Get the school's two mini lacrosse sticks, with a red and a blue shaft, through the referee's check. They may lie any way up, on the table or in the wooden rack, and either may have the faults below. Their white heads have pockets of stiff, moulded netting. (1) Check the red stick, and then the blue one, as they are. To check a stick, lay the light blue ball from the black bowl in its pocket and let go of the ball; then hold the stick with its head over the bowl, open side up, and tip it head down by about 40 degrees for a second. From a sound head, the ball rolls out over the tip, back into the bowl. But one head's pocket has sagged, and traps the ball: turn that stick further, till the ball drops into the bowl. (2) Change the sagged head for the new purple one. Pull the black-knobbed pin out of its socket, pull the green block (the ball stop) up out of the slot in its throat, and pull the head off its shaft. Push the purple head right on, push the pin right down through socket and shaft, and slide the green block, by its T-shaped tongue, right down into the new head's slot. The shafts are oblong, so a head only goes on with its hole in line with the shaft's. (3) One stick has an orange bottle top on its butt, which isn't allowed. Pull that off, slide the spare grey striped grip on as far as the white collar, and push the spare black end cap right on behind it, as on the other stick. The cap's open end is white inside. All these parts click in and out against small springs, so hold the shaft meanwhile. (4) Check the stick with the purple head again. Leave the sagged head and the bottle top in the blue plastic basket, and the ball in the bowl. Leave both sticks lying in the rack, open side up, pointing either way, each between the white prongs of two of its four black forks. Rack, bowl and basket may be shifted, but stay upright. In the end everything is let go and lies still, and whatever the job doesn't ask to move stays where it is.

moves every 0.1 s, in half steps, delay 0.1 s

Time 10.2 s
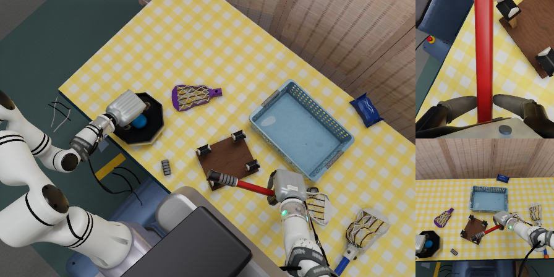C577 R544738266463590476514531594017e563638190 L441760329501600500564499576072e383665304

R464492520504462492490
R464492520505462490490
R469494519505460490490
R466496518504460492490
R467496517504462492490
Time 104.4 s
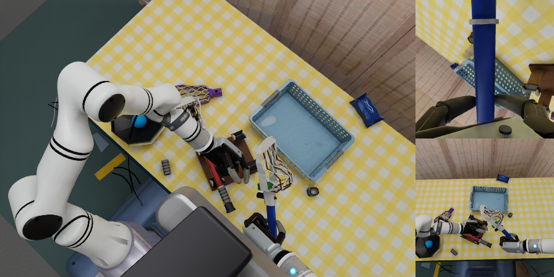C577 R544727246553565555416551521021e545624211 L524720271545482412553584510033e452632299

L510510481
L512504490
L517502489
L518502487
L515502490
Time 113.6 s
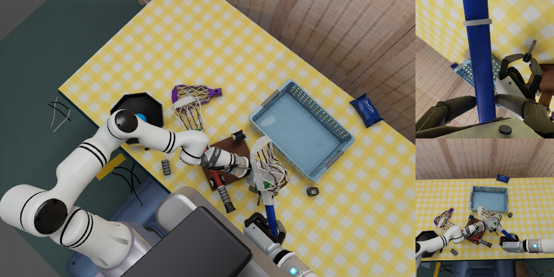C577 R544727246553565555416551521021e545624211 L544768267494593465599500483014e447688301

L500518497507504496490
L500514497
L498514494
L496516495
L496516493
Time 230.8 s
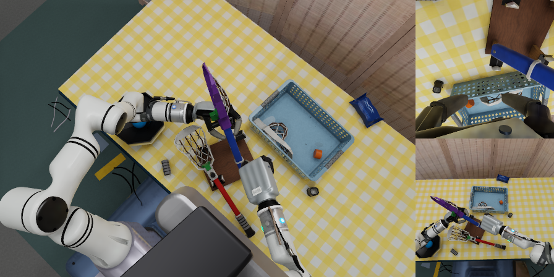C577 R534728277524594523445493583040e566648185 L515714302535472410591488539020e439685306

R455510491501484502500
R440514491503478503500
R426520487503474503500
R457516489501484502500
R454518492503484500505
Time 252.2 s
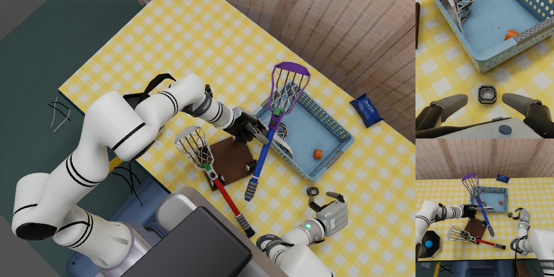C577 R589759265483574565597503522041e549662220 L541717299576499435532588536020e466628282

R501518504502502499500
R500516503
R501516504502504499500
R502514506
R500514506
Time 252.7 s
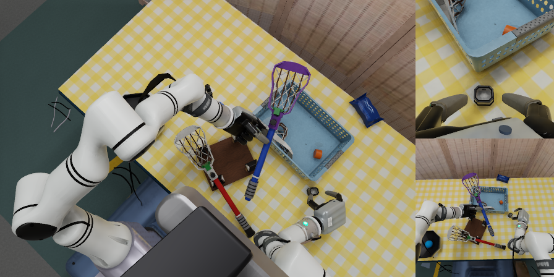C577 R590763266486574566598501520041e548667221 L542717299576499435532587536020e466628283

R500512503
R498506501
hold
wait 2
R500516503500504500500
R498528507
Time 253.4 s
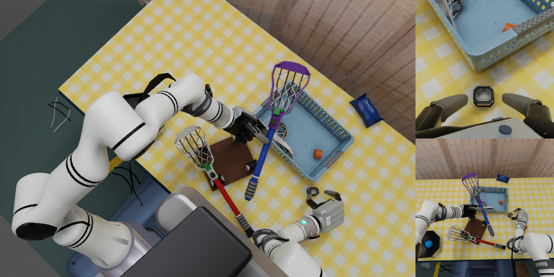C577 R590765267486574566598501519041e547670221 L542717299576499435532587536020e466628283

R495528507501504502500
R497522505
R498520504
R497520503
R497516503500502500500
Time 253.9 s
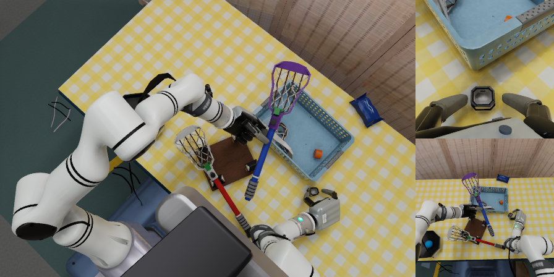C577 R589770268488574567598501517041e545676221 L542717299576499435532587536020e466628283

R498510501
R498510504
R500512503501502502500
R498516504
R498510501500502500460
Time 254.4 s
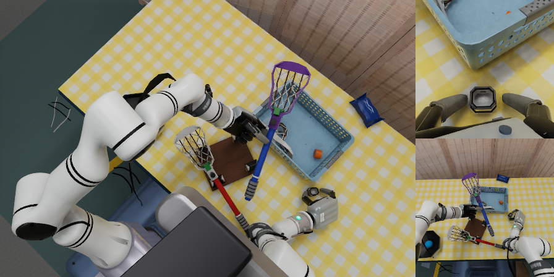C577 R589773269488573567599501516041e544679221 L542717299576499435532587536020e466628283

R498504501500502500460
R500500500500502500476
R500500500500500500476
R500500500500500500476
hold
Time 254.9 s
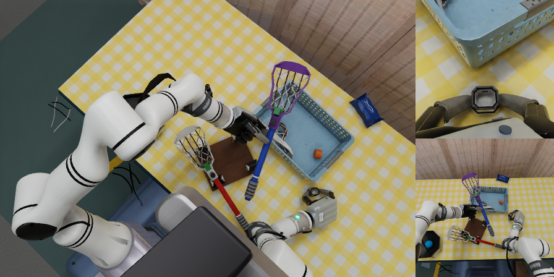C577 R589774269489573567599501515028e543679221 L542717299576499435532587536020e466628282

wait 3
R496470495500496503490 L502494487497496500490
R494440492498494504490 L505488475496492498490
R502446499 L505488475497496500490
R486452493498488507490 L505490478497496500490
R469450482496478517490 L503490479497494500490
R480448483495480512490 L503492479
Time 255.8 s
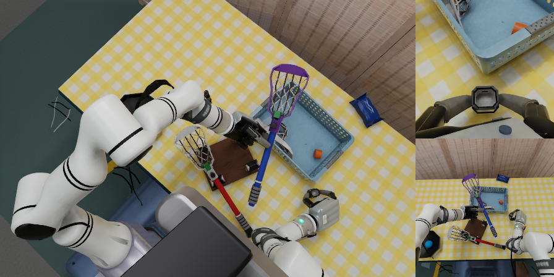C577 R585764267479574564597507523028e548666220 L542715296579497439531588536020e466625280

R477450483495478512490 L504494486
R463448479494472518490 L500498494
R477460483495482512490 L502498496
R479462481493484514490 L502498496
R462456477490476519490
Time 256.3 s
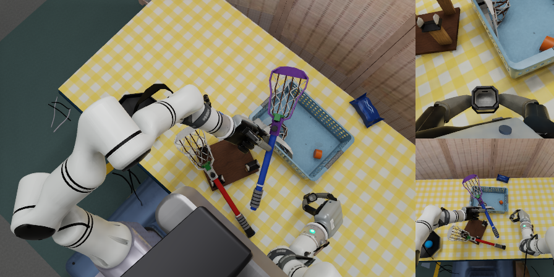C577 R578753263459573555589521540028e555647212 L542714294580496440530588535020e466624278

R477462483495482512490 L500500497
R476462481492482512490
R461456476486478517490
R474460482489484512490
R473462484488484513490
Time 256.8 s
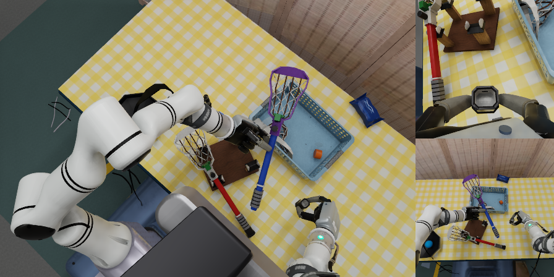C577 R570743258440570540577536552028e555631203 L542714294580496440531588535020e466624278

R460458474480480517490
R471462485486486512490
R471464485483488511490
R461460476475484514490
R473466486484488509490
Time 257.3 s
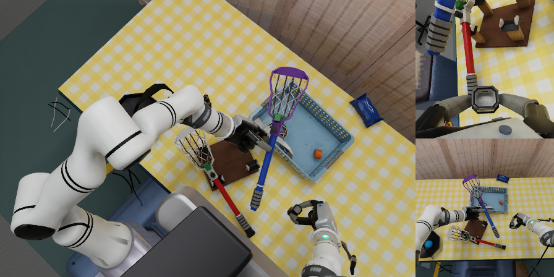C577 R561735252428566520564554555028e549619199 L542714293580496440531588535020e466624278

R468474487482488510490
R455474478472484513490
R442478478469480513490
R439492478468478512490
R435512476468478509490
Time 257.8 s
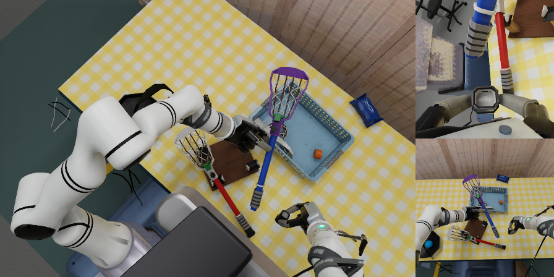C577 R550728247420560496550571549028e539613204 L542714293580496440531588535020e466624278

R439522481468478506490
R460518487479484503490
R469518492483488501490
R468522493484488503490
R465522493484488503490
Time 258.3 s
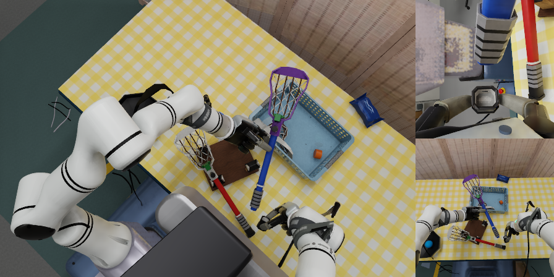C577 R538733244420553473541582539028e532617215 L542714293580496440531588535020e466624278

R473518496487490500490
R482512497490492501490
R488504505493494501490
R492500512
R492500515496496501490
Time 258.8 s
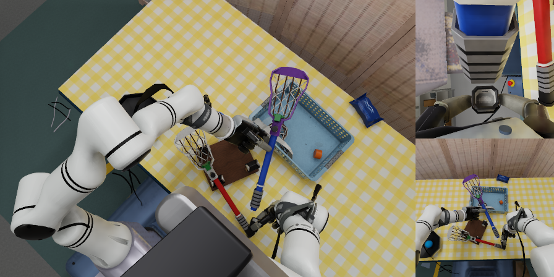C577 R533736244421549463537586534028e529621221 L542714293580496440531588535020e466624278

R492500512496496501490
R492498512496496501490
R492498512496498501490
R495500510
R497500503
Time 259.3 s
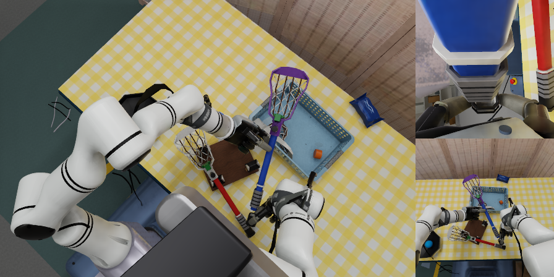C577 R531736247422547459536588532028e528624224 L542714293580496440531588535020e466624278

hold
hold
R498494504498498501490
R498490510
R499488514498498504490
R499488511498496504490
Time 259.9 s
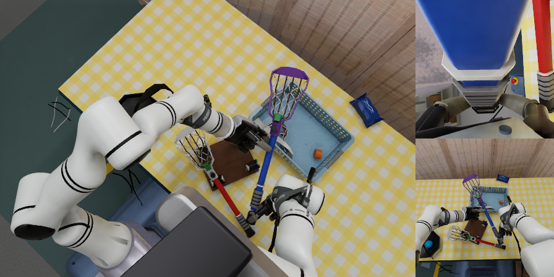C577 R531734248422546458535588532028e528625225 L542714293580496440531588535020e466624278

R502492512
R502494512
R502494512
R502494512
R503494513
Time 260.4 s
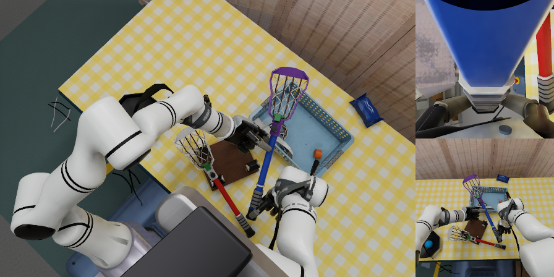C577 R531732251422545457533589531028e528626225 L542714293580496440531588535020e466624278

R502494514
R502496514
R501494517
R503494516
R502494514
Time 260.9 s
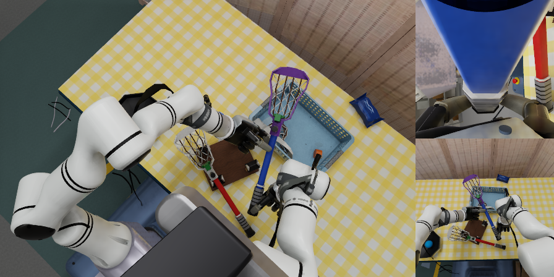C577 R532731254422545456533589531028e528628226 L542714293580496440531588535020e466624278

R501496510
R501498507
R501498507
R501498507
R501498507
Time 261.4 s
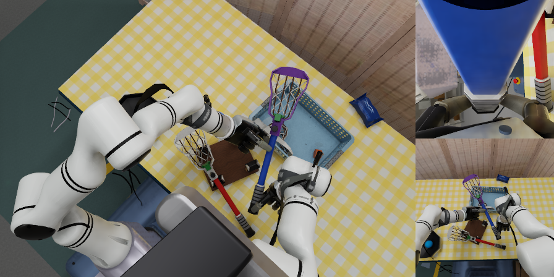C577 R532730255422544456533589531028e528629227 L542714294580496440531588535020e466624278

R501500507
R500500506
R500500506
R500498506
R498498504
L499500496
L499500496
L500500497
L502500496
L502500496
L499502496
L499502496
R501500502500502500525 L499502496
R501500502500502500525 L499502496
R500500500500500500520 L500502494
R501504486496498501505 L502498506
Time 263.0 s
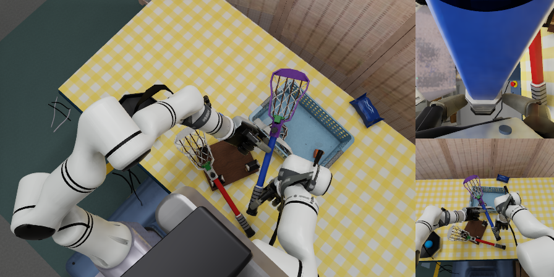C577 R532730258421545458534588533041e528629227 L542715292579496439531589535020e466624278

R502504487 L504496507
R501502492 L502498506
R500502494 L501498504
R523490499498504501500 L473508496495496504490
R548478504501508504500 L444516490492494509490
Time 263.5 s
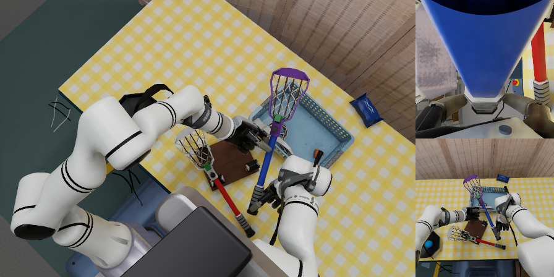C577 R533730256421544457533589531042e529629227 L542715293580496440530589535020e466623278

R530484511502518509500 L429522487490492513490
R498492513502524514500 L431520490490492513490
R479496512502522514500 L438518489492492512490
R478498514502524514496 L439518486492494512490
R472498516503528516500 L435518485492494512490
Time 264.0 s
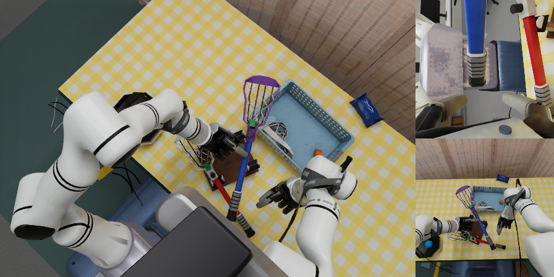C577 R536727259412538471530591527042e535632225 L525720290584501446518594529020e462620279

R478498511500522513500 L448514489492496509490
R476498512502522514500 L455514491492494509490
R467498517504530517500 L450514490492494509490
R462498520504534520500 L464510491495496507490
R464498520504534520500 L486502499
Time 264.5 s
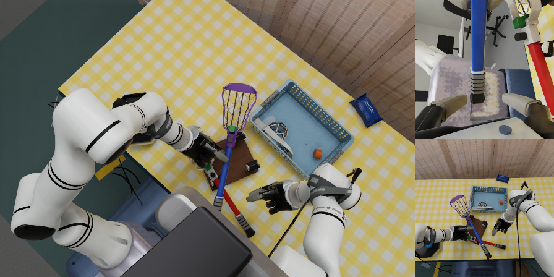C577 R528727263403525494523595522042e538632223 L513724287586505449509597524020e460618280

R463498521503532519500
R465498517503528516500
R470498515503520513500
R477500509501512507500
R481502508500506503500
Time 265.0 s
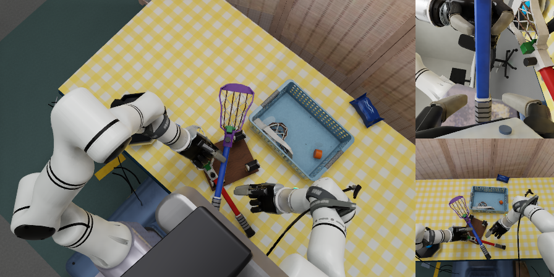C577 R520727267402512517515597519042e541631220 L512724287586505450508597524020e459617280

R481500508
R482500507
R483500504501502502500
R483500504
R484500506501504502500
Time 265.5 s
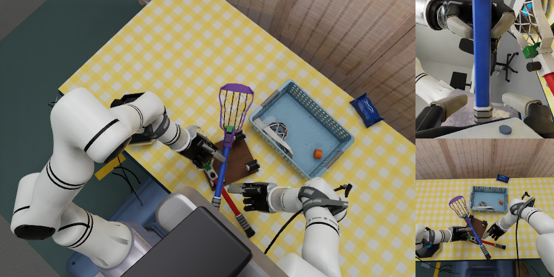C577 R516727268403511520515597519042e539630221 L512724287586505450508597524020e459617280

R490498506
R495498504
hold
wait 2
R490500503
R483500504501500502500
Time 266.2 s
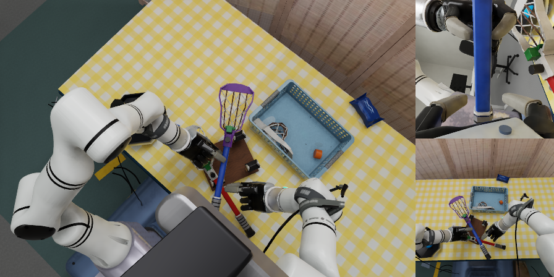C577 R514727269403511521515597519042e539629221 L512724287586505450508597524020e459617280

R479500503
R483502501
R488502502
R488502502500500503500
R486502502
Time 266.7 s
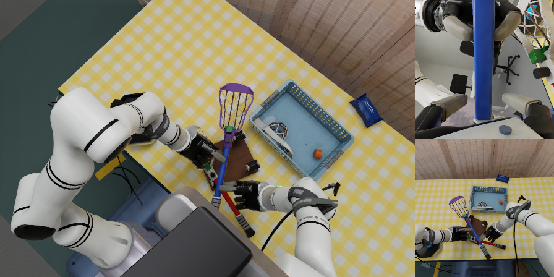C577 R510727269403510521514597520042e538629221 L512724287586505450508597524020e459617280

R486502502
R490502501
R494500500500500500460
R497500500500500500460
R500500500500500500484
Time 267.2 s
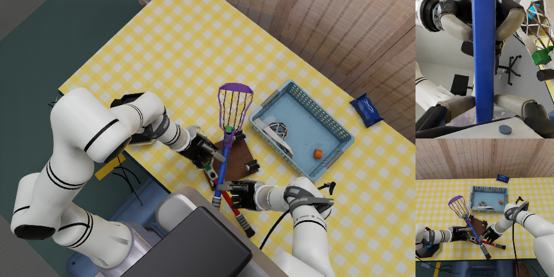C577 R508727270403509521513597520020e537629222 L512724287586505450508597524021e459617280

R500500500500500500484
R500500500500500500484
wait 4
L502500499500500500522
L502500499500500500522
L502500499500500500516
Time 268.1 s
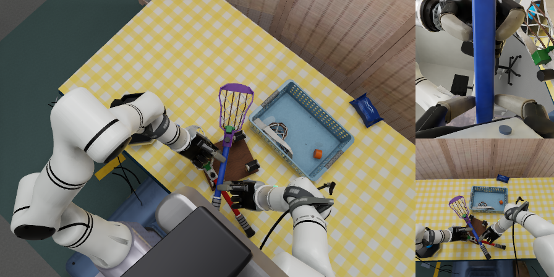C577 R508727270403509521513597520020e537629222 L512724287586505450508597524026e459617280

L501502502500500500505
hold
hold
L497502500
R511520501497496503490 L471512512497496500500
R522540505493494504490 L446520523496492498500
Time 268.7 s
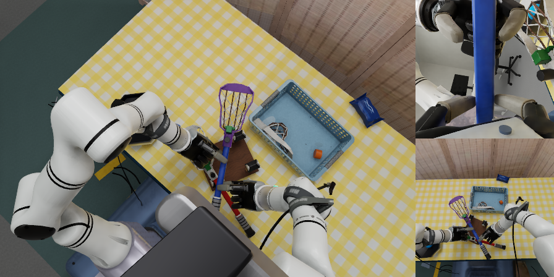C577 R508728270403508521513597519020e537630222 L511724287586504449509597524032e459618281

R517532501494496502490 L460514521497490500500
R513528500494496502490 L483498523490480498500
R517534501493496504490 L488486529485470495500
R514526501494496502490 L487484534484464493500
R503510497 L494482534484462493500
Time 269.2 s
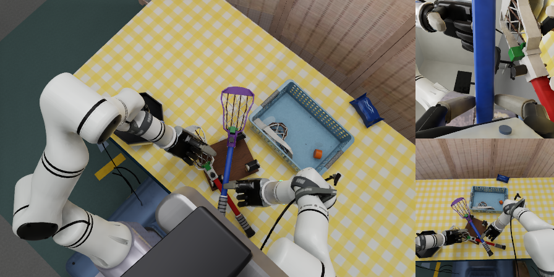C577 R513736271402507516510598515020e539641226 L504725293593499464508598517032e454619288

L497480531482464494500
L497480531482464494500
L494484534484466493500
L493486535482466494500
L490488535481466493506
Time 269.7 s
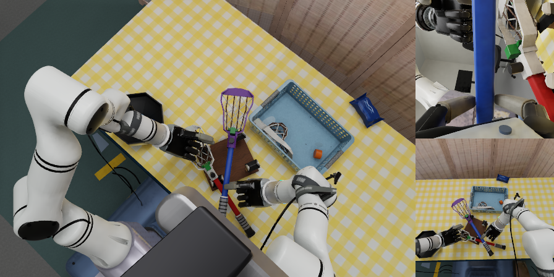C577 R513737270401507516509599514020e540643226 L503721301600491496509600504032e449618291

L492488533481466493506
L487492537479464494506
L489492536481468493505
L485494539481468493507
L484496537479466491506
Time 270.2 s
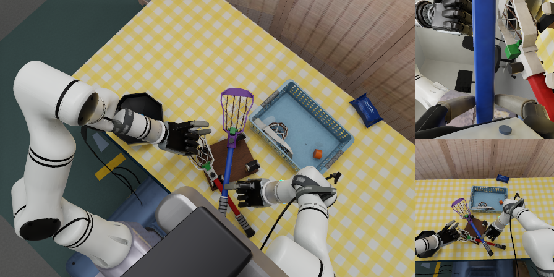C577 R513737270401507516509599514020e540643226 L500719310595488528515598490036e445618294

L483496535479468491506
L482498534478468493505
L479498534478468493506
L478498532478470490506
L476500531478470490507
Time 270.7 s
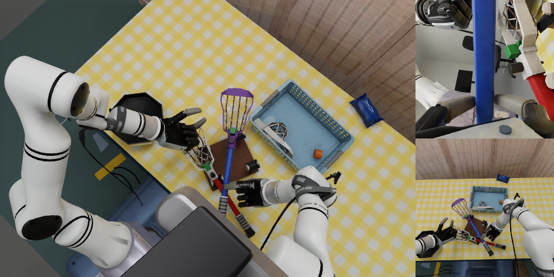C577 R513737270401507516509599514021e540643226 L495719319582491557526593476041e440619297

L476500531477470491506
L475500529477470491506
L475500526478470490505
L473504523478470490506
L471504522477472491506
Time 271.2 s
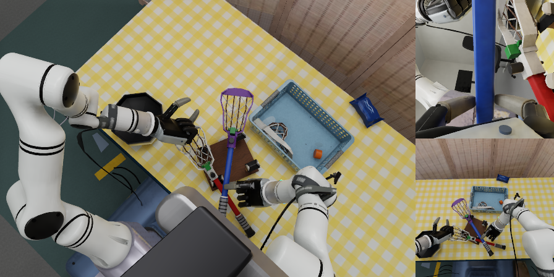C577 R513737270401507516509599514021e540643226 L488720325563500578542584466045e435621301

L483502514486484493505
L486500512489486493506
L483502511485482492505
L481502511486482493500
L490500506492490496500
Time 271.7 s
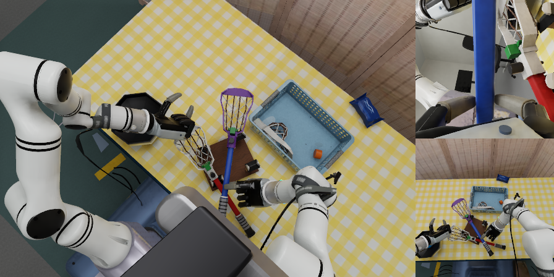C577 R513737270401507516509599514021e540643226 L483721329548509587553576463049e432623303

L491500505492492496506
L490502506490490495506
L488502508490490495505
L488502508490488495500
L490500506492490496500
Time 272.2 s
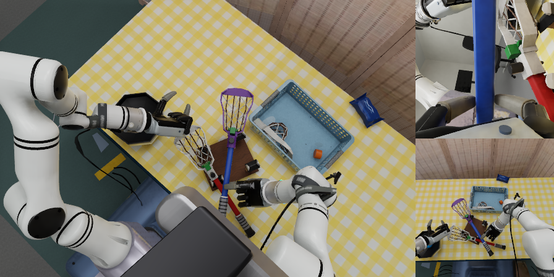C577 R513737270401507516509599514021e540643226 L480722330540516590559571461051e430623304

L495498504496494498500
L498498501
hold
hold
L488502505489488493505
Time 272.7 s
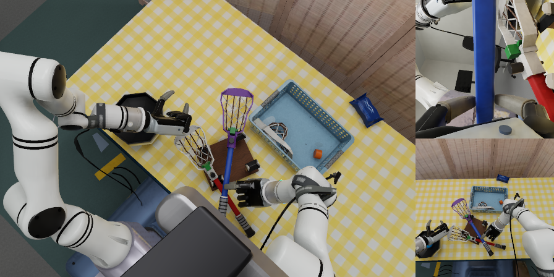C577 R513737270401507516509599514021e540643226 L479722331537518591561569462051e429623304

L475508508478478490505
L469510510474474488506
L469508510475474489506
L470508507477474488506
L470510505476474487505
